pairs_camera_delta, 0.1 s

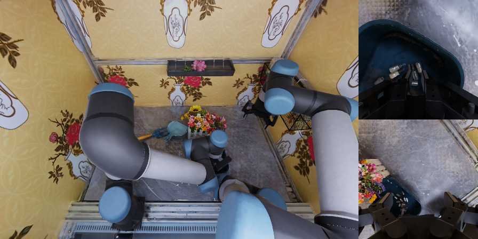R 361 14 712, 3 65 76, 74 50 -45, 85. L 177 262 860, 2 64 77, -83 43 -34, 18. Camera 880, -2 -64 -77

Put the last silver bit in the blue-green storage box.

L: position x=+0 y=-12 z=-15 rotation rx=+0.0 ry=+0.1 rz=+0.0 grip=+3
